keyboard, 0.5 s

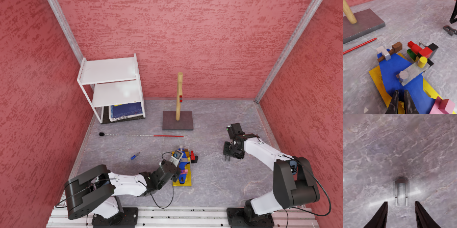R 330 846 413, 8 96 25, 96 -1 -28, 40. L 37 822 344, 50 53 68, 81 0 -59, 8. Camera 901, 1 77 63, 100 -1 0

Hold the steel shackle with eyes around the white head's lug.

R> d1 f17 w5 L> x1
